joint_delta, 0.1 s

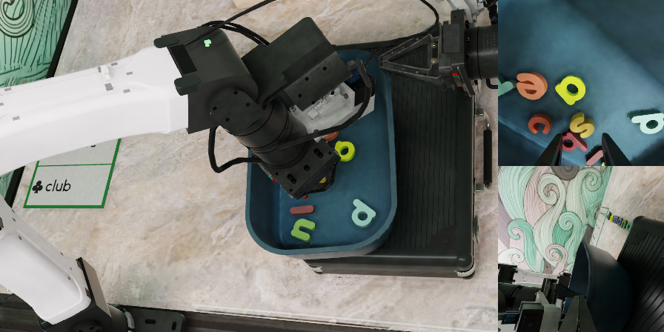R joints 15 115 42 65 -75 68, 320 -48 132, -1 100 -4, 24 -3 -97, 0. L joints -55 98 72 -56 -2 -10, 199 37 95, 10 -8 -99, -70 -71 -1, 37. Camera -121 -205 779, 40 40 -83, 17 -92 -36

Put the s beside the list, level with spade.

L504471475541505542499
